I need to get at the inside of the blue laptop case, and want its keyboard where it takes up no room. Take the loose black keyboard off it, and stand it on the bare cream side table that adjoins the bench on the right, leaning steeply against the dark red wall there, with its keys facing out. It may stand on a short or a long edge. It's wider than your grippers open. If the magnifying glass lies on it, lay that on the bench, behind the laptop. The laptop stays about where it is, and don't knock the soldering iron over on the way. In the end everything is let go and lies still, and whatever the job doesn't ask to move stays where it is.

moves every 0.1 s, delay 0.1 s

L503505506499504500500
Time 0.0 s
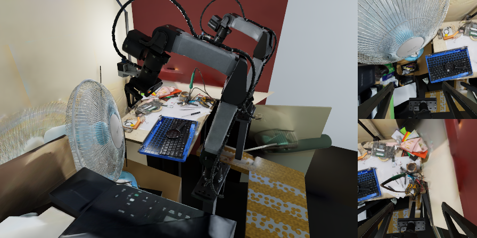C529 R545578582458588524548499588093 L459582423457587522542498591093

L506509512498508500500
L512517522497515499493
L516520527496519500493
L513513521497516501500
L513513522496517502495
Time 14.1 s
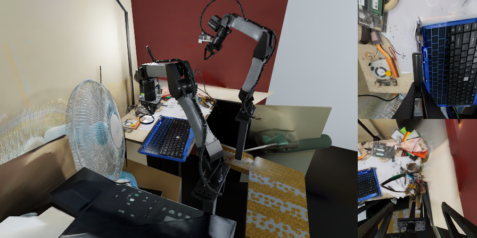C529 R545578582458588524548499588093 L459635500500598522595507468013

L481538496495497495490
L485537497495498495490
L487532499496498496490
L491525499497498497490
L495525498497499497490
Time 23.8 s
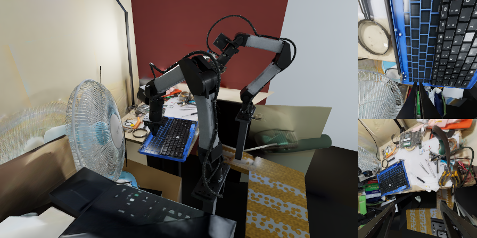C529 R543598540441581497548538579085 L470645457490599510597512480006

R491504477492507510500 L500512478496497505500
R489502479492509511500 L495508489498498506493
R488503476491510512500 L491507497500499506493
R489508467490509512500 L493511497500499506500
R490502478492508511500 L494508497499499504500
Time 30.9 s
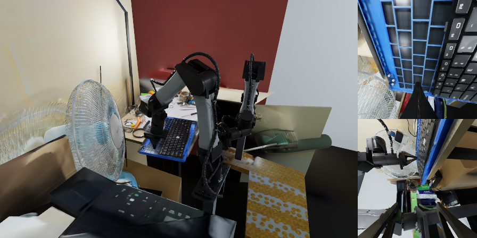C529 R533644451404517476515598512074 L468657451485599507597516483000

L530502488499493500500
L536503486499491500500
L535503485499489500500
L535503485499488500500
L534503485499488500500
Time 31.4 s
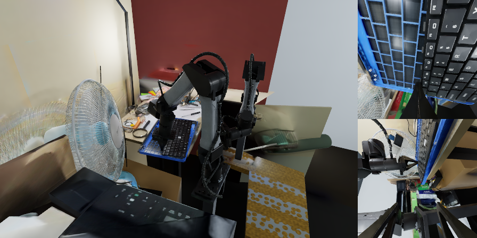C529 R533644451404517476515598512074 L478657448484599506598516491000

L535503485499487500500
L535503485498487500500
L531503487498488500500
L526503488498490500500
L517503489498492500500
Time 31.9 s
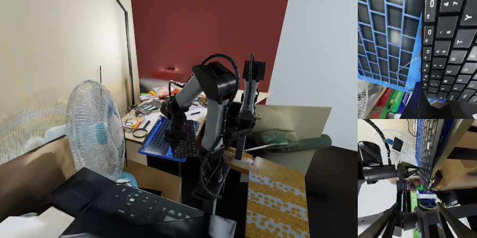C529 R533644451404517476515598512074 L490657446484599505599516504000

L511502490498495500500
L506492491498497500500
L504482491
L500462492
L495446496
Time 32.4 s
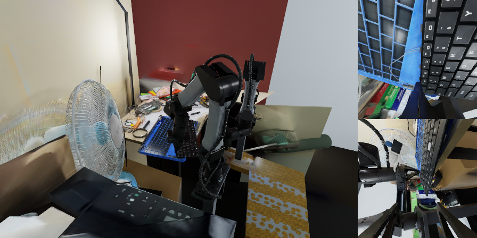C529 R533644451404517476515598512074 L493654444485599503598515510000

L494442497
L497447491497501500500
L503469487495502499500
L506486486494502498500
L507497487495502499500
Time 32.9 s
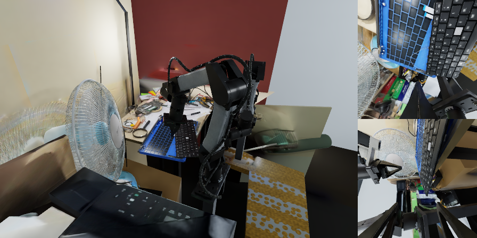C529 R533644451404517476515598512074 L490636446483599504598516511000

L504498492497502500500
L501497495
L500497497500502502500
L499497498
L499498498
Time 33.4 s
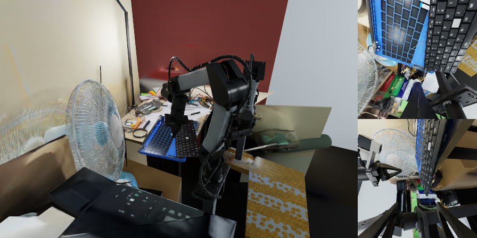C529 R533644451404517476515598512074 L491636444485599502598515510000

L500500498
L500502498
L500502498
L501502498
L501502499
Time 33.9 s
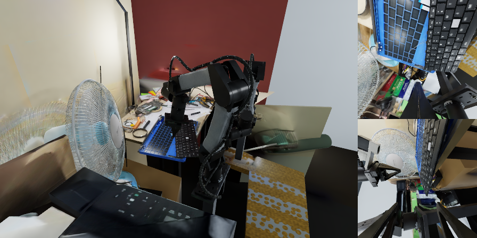C529 R533644451404517476515598512074 L491635444484599503598516509000

hold
hold
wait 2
R497504499500501501500 L496493499502497501514
R494508498 L492486496504493501508
R486515497499503503495 L485474491507487502515
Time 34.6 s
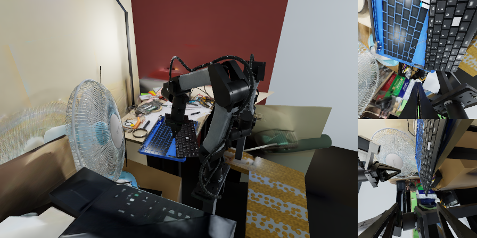C529 R533645451404517476515598512074 L491635443483599503598516510006

R479518496498504505495 L481464489510482502508
R481512497498504505500 L484468493509485502506
R478506499497503505500 L486468493509485501512
R476499498496503505500 L487468492510483500512
R479497496496502504500 L489473493509485499506
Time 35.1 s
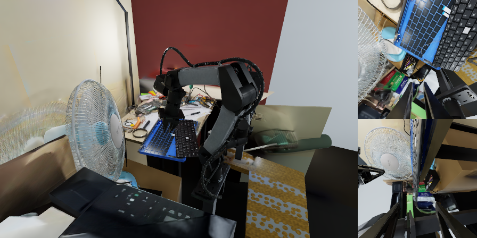C529 R528654449403515479512598513069 L483625438477597508594519530025

R478498497498501503492 L487468493510484500512
R477498498499500502492 L487466493511483500512
R480497498 L488471495510485500507
R480498499500500501492 L487468494511484501512
R481500498501500501493 L486466493512483501512
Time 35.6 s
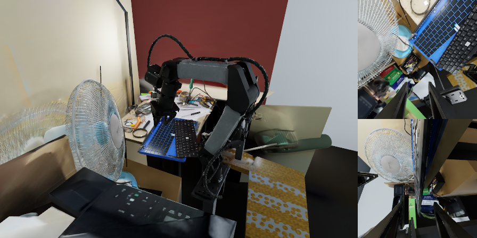C529 R520654447403512481510599509060 L477613434473595512585517550043

R484501498 L487470494510486500507
R488503500502500500485 L485467495511485501512
R492504502503500499485 L486467494512484500512
R494503502502500500492 L487473495510485500507
R495502502502500500484 L485472495511484500512
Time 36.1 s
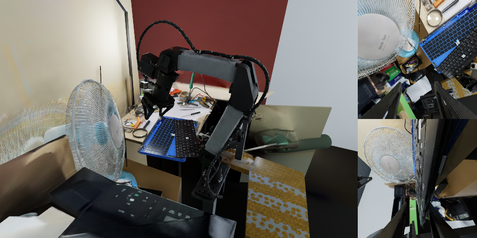C529 R516654445403511480510599508041 L470601429466593517572514568063

R495501503502500500484 L484471494512483499512
R496501504502500500491 L484474495510485499507
R496499504502500500486 L483471495511484500512
R496498504502501500486 L483470494512484500512
R496498504502501500492 L485475495511486500506
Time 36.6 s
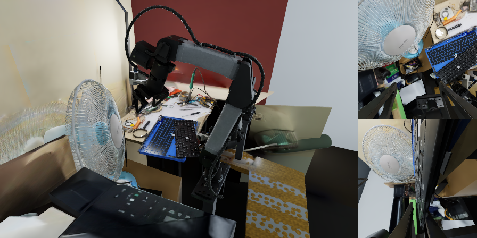C529 R515654445403512479510599509016 L464590425460590519557508582084

R496496504501501500493 L487478497510488500506
R495493504500501501493 L490483500509490499506
R495492504500501501492 L491487501507492499500
R496497505503501500495 L493492502505495499500
R496494505503501500500 L496496503504498499500
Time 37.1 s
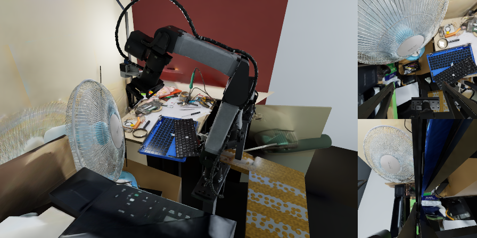C529 R515653445403511479509599507004 L460583422456588520545502590092

R496491505504501499500 L495497504503499499500
R496477505504501499496 L494497504503499500500
R497467505504501499496 L494496504503499500500
R496467505 L495497503503499500500
R496463504 L496497502
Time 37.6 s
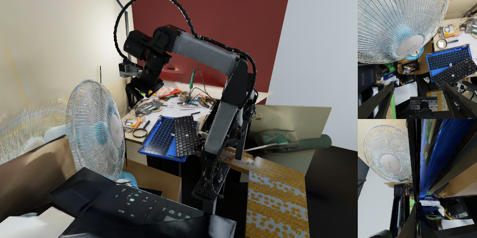C529 R515650445403513479511599510004 L460582423457588521544499590092

R496467505 L498499501
R496469506
R496469505
R496472505
R496476505
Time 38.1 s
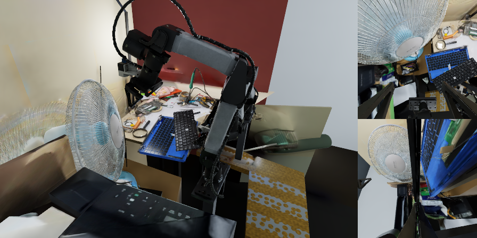C529 R515641444403513479511599511004 L459582423457588522543498590092

R497477506
R497476506
R496474506498501502496
R496473505498501503496
R496476505498501502496
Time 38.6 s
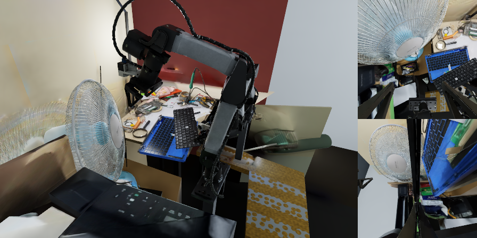C529 R515639444403514479512599512004 L459582423457587523543498590092

R497480506498501502496
R496482506499501502496
R496483506498502502496
R496482506498502503496
R496482505498502503496
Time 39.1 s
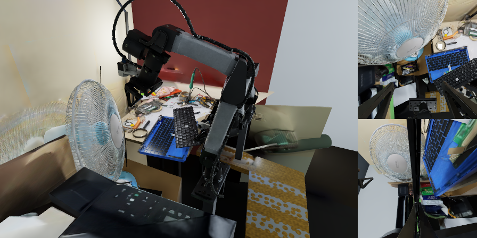C529 R515638445403515479512598512004 L459582423457587523543498590092

R497483505498502503496
R498488504
R499494503
R500498502
hold
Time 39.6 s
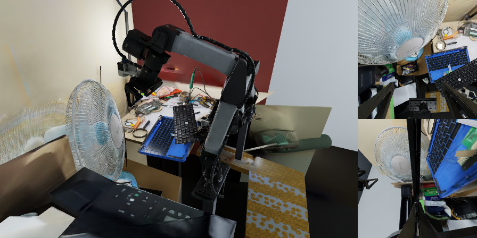C529 R514634445403512480510599511004 L459582423457587523543498590092

hold
hold
hold
hold
hold
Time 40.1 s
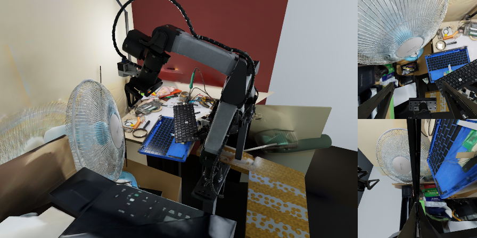C529 R514633446403511481510599510004 L459582423457587523543498590092

hold
R500492507502500499496
R500482515503500499496
R501464528507501498496
R500449537510501498496
R501445541513501497496
R502450542516500495496
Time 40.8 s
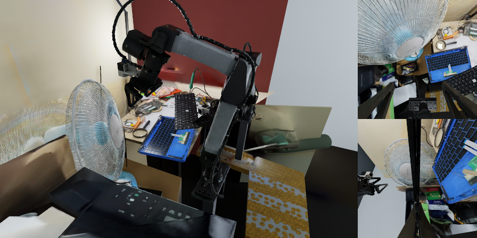C529 R514618456402511485509599512004 L459582423457587523543498590092

R503461542519499493496
R504470543522499491496
R505475546524499490496
R506476548524499489496
R506476550524499489496
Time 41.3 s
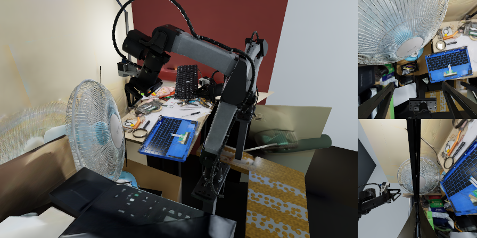C529 R515591479401514492511596526004 L459582423457587523543498590092

R505473551523498490496
R505473552523498490496
R506474553523498490496
R507475553522498490496
R508475553521497490496
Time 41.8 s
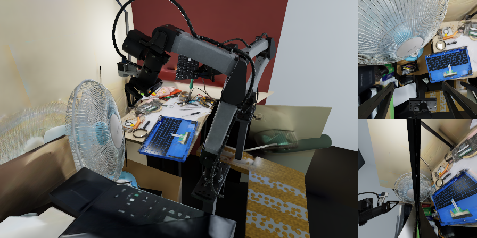C529 R516577502402519502518589543004 L459582423457587523543498590092

R508480545519496490496
R508486537517495491496
R507490530515494491496
R505495519511494492496
R505493520509494494496
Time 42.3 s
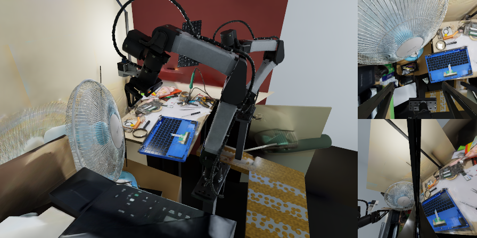C529 R518568524404525511527577558004 L459582423457587522543498590092

R506491523509494496496
R507488530509495497496
R506486523507495498496
R506486520507494499496
R506489522507494499496
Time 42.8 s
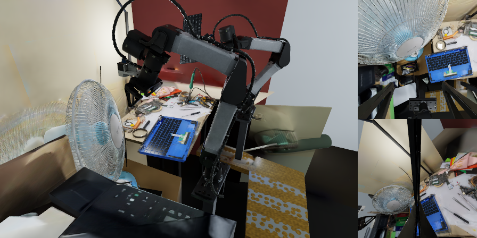C529 R521566540406530517533567566004 L459582423457587522543498590092

R508491528508494498496
R506490521506494499496
R505488518507493500496
R505487519507492501496
R506487527508493501496
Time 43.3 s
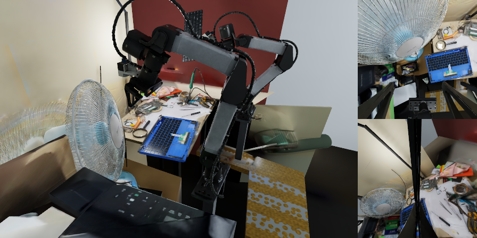C529 R525567555408533522538559571004 L459582423457587522543498590092

R504486521507493502496
R502486518507491502496
R501488519508490502496
R502490527509492501496
R500488520507493502496
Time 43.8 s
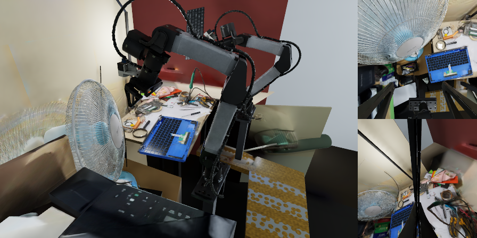C529 R530568569410533527542552574004 L459582423457587522543498590092

R498490518508491503496
R499491521509491504496
R501493529510492504496
R498494523508493504496
R496502520508492504496
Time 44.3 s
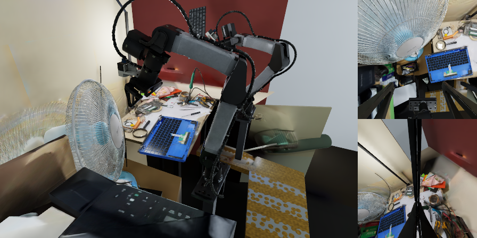C529 R534570585411534532545544578004 L459582423457587522543498590092

R497508521508492503496
R499513527508493503496
R498509524506494503496
R497510521507493504496
R497511521508493504496
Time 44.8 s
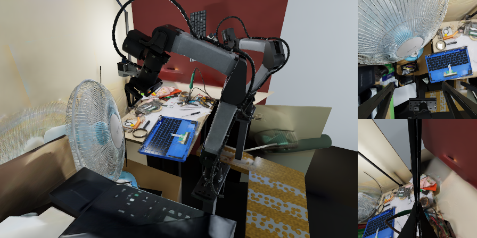C529 R537578595412534533545539580004 L459582423457587522543498590092

R499516525508493504496
R499512521506494504496
R498512521506494504496
R498512522508494505496
R500516527508494504496
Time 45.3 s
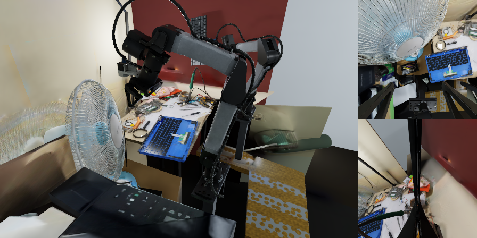C529 R539587605412533535545534582004 L459582423457587522543498590092

R499514521506494504496
R499514520506494504496
R498514521508494504496
R500519525508494504496
R499516520506495503496
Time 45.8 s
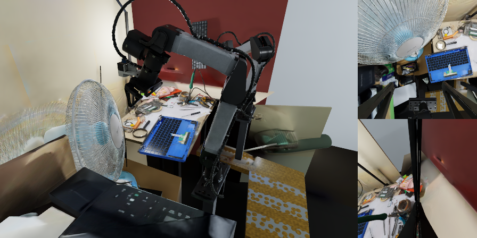C529 R542597616413531537546529584004 L459582423457587522543498590092

R499518518505494504496
R499518518506494504496
R501525521506494504496
R500522516504495504496
R499522514504494504496
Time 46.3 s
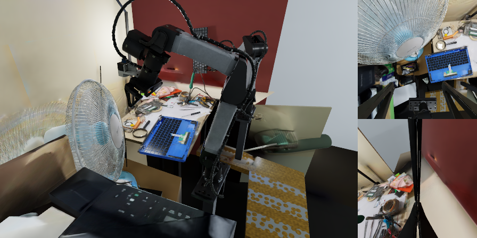C529 R545609625413531539547525585004 L459582423457587522543498590092

R498522513505494504496
R499528516505494504496
R499525512504495504496
R499525510503495504496
R499522508504494504496
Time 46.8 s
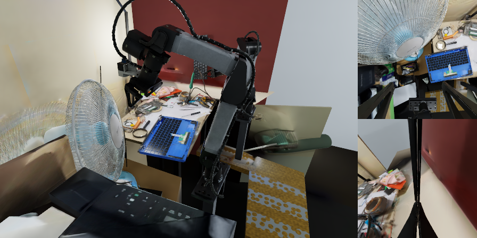C529 R547623633414530540547522585004 L459582423457587522543498590092

R499522508504494504496
R499521507502494504496
R497516506502495504496
R495507503502494504496
R495504503502494504496
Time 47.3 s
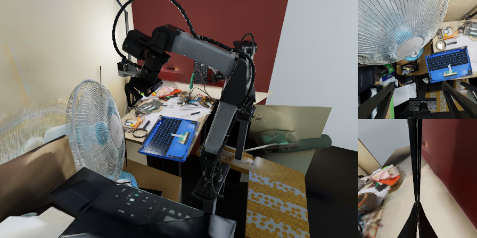C529 R549633636414530541547521585004 L459582423457587522543498590092

R496502503502495505496
R496504504502495505496
R496505503501495504496
R496504503500495504496
R496503503500495504496
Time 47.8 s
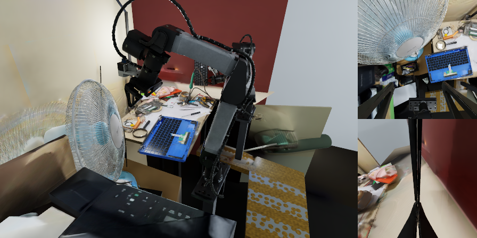C529 R549636637413529541547519586004 L459582423457587522543498590092

R496503503501495504496
R495502502500495504496
R495500500500495504496
R495497500500495504496
R495496500500495504496
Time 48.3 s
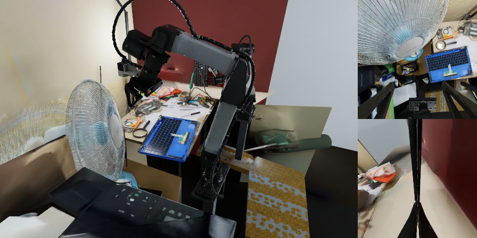C529 R549638638414528541547519586004 L459582423457587522543498590092

R495497499499495504496
R495498499499495504496
R495498499499495504496
R497500498498497503496
R498500498498498502496
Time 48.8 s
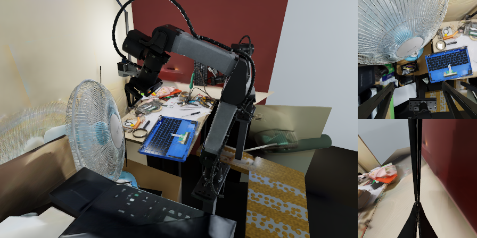C529 R548637638411526539544519588004 L459582423457587522543498590092

hold
hold
hold
hold
R501503503
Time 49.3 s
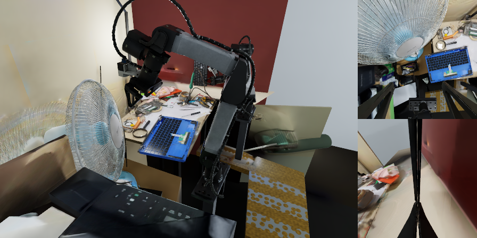C529 R548637638410525537542521588004 L459582423457587522543498590092

R502505505
R503505506
R503505506
R502505506
R502505506
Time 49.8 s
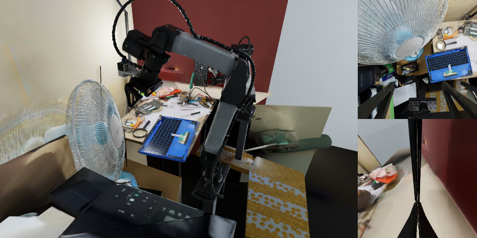C529 R549639640411525537543521588004 L459582423457587522543498590092

R502506505
R502506505
R502506505
R501507503
R500507501
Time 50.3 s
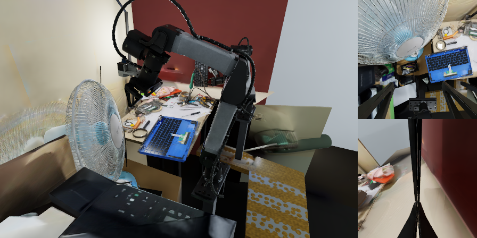C529 R550641643411525538543522587004 L459582423457587522543498590092

R500508499
R499508499
R499507499
R499507499
R499507499
